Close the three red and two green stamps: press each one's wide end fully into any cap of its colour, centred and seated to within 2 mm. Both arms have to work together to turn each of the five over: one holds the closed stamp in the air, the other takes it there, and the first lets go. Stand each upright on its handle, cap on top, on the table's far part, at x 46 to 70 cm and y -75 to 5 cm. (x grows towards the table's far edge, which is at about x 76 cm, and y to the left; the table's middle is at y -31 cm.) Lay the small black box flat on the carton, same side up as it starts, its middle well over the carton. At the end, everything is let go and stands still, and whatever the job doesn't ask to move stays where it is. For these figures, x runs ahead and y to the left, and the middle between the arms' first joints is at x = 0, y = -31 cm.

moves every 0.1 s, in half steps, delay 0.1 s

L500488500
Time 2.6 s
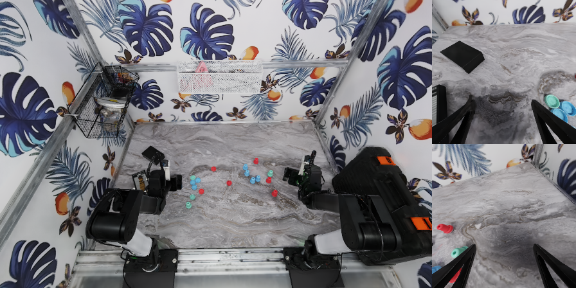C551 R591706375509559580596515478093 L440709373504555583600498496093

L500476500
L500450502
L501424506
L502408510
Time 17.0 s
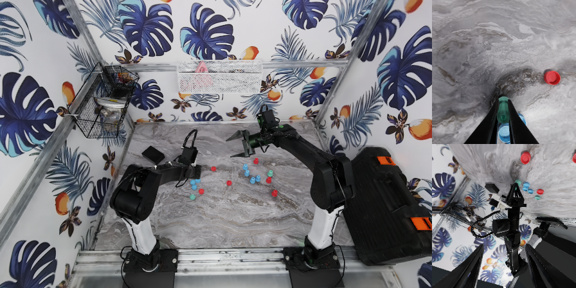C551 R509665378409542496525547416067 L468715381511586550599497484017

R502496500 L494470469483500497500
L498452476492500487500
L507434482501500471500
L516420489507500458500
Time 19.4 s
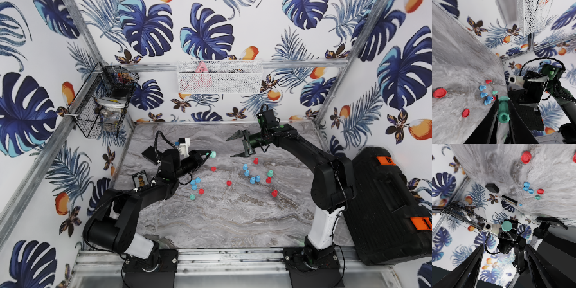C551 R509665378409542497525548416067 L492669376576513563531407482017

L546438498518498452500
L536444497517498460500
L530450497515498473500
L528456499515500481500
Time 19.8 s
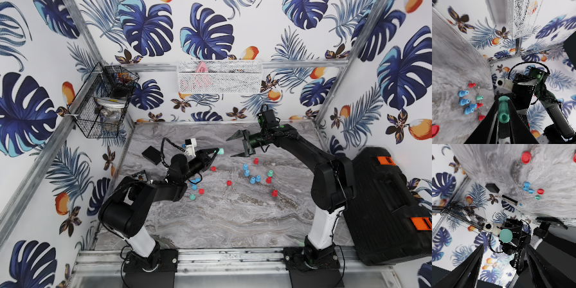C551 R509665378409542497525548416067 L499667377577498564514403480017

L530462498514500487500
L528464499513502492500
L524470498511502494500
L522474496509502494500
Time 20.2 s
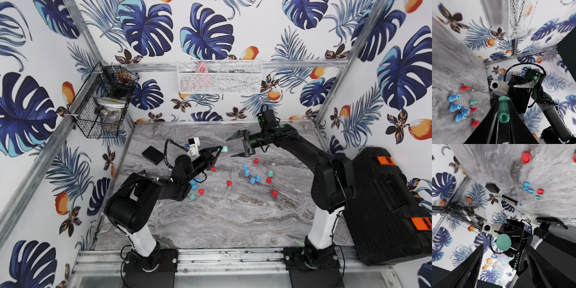C551 R509665378409542497525548416067 L503664379576492565509403478017

L522478498509502496500
L526482495508502497500
L524480496508502497500
L517482493508504497500
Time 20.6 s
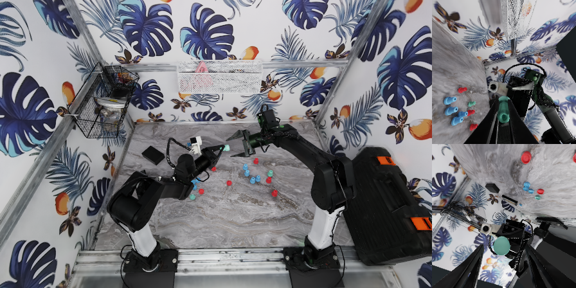C551 R509665378409542497525548416067 L505664380575491565508403477017

L511482494508504497500
L509484492508504497500
L509484492508504497500
L509482492508504497500
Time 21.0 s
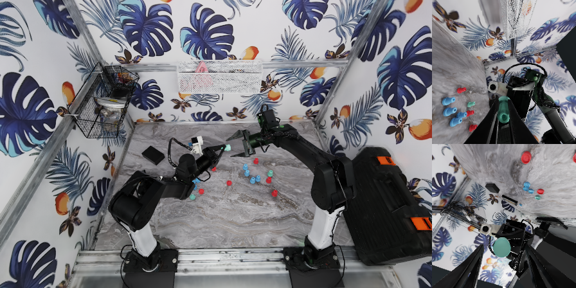C551 R509665378409542497525548416067 L506664380575491565508403477017

L508480490508504497500
L508480490508504497500
L508480490508504497500
L508480490508504497500
L508480490508504497500
L509480492508502497500
L507482493508502497500
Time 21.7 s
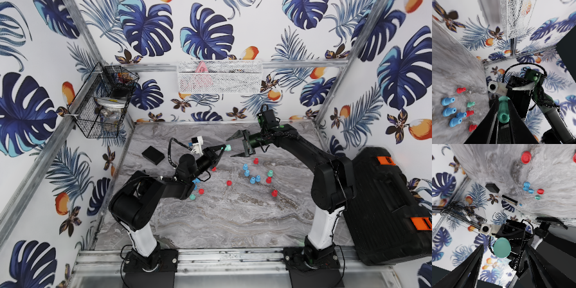C551 R509665378409542497525548416067 L507663380576490565507403477017

L503486495
L500490498
L500494498
L500496498
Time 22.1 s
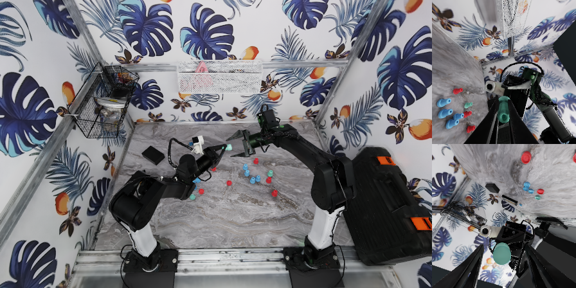C551 R509665378409542497525548416067 L507662379576488564506403475017

L500496498
hold
hold
R496498501500500498477
R492498503500500498477
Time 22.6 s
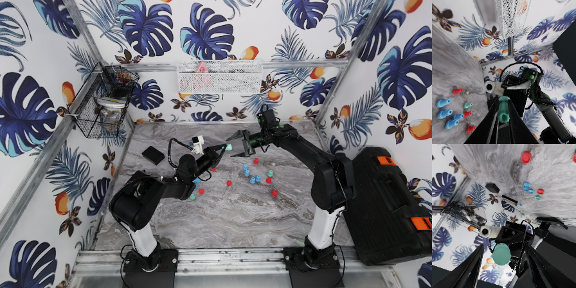C551 R509665378409542497525548416062 L507662379576488564506403474017

R492498503500500500464
R492496503500500500475
R492496503500500500487
R493498497
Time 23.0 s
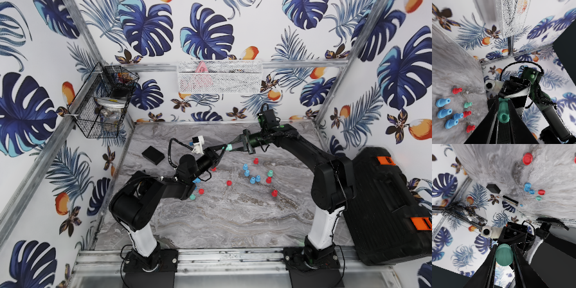C551 R509665379409542498524548416025 L508662379576488564506404474017

R493498497
R491500498
R493498497498498498506
R493498497
R493498497
R493500497
R493500497 L498498500500500500524
R493500497 L498500500500500502524
R494502499 L500502500498500502514
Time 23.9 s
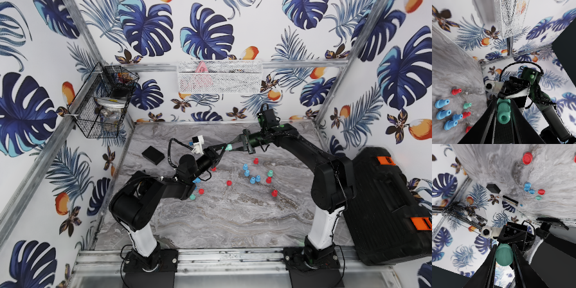C551 R509664378410543498525548416025 L507661379576487564506404474032

R494500501 L502504498
R494500503 L502504498
R494500503 L502504498
R499500504 L491504496
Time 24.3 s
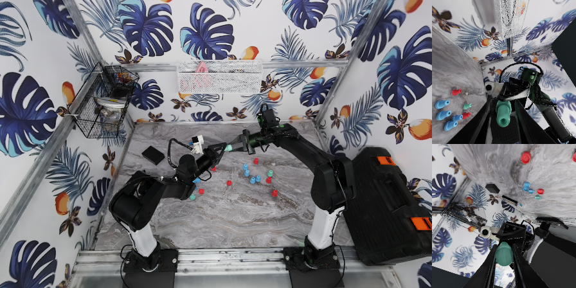C551 R509664378410543497525547415025 L507661379575487564506404474040

R505500507 L482504491
R518504511506496497500 L455508488493498507540
R530506517513492492500 L428514487490494514540
R537516522521484484500 L413526494482488524525
R540532527526480477500 L414540499475486531505
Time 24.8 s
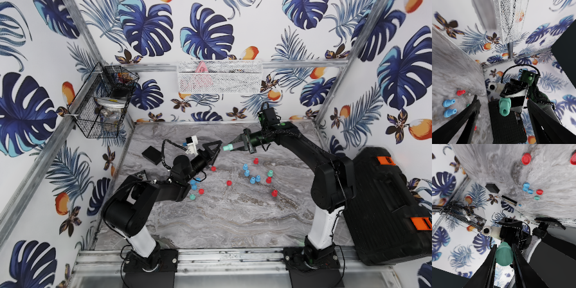C551 R510663379410544497528550418025 L499659378572488568509404474080

R532540517520482478500 L443552500473492529500
R530550511520480476500 L446572504465490533500
R531550513522478474500 L440588507460488536500
R526540518520482478500 L448576505465490531500
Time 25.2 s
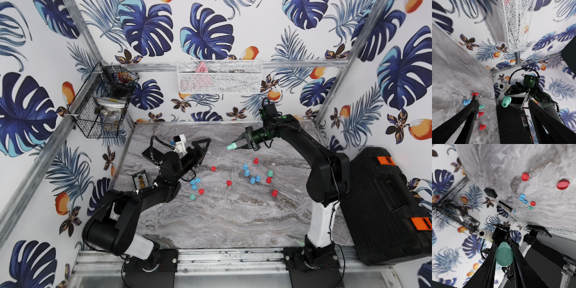C551 R514665382415553495539556427025 L488660380566501575522404482083

R526544520524482475500 L441568509467486530500
R528550519526480473500 L437564514467484532500
R524544518520482478500 L445550512473486527500
R522548522522480476500 L435546514473484527500
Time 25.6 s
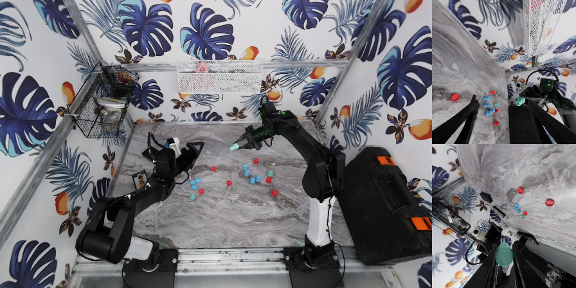C551 R517669385422562496551560438025 L478669382558521579536407498083

R525552524524480473500 L429552513471482530500
R522546522522482476500 L439546511474484525500
R522548522524482475500 L433548510473482527500
R520550523526480473500 L429552511471482530500
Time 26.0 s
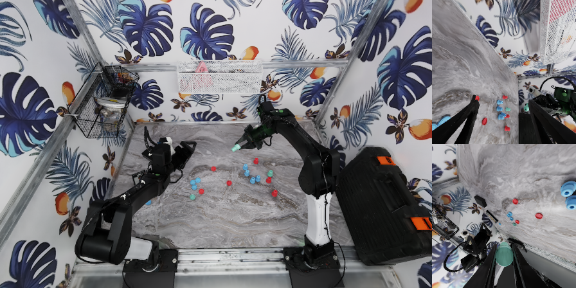C551 R519674387429570497562561450025 L469674385547535581547412510083

R516544521522482478500 L437544510474484527500
R517548525524480475500 L431552511471482530500
R517550527526478473500 L428566509465480531500
R513544524522480478500 L436564508468482526500
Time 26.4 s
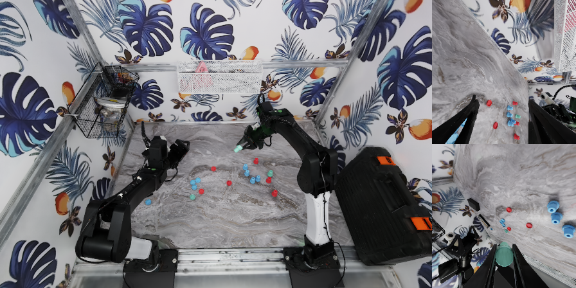C551 R522678391437577501571559462025 L459676387535546582556420521083

R513546524524478475500 L428564507467480529500
R513548526526478473500 L422564506465478531500
R509542525524480477500 L432554504470480526500
R510544531526478477500 L425558504469478528500
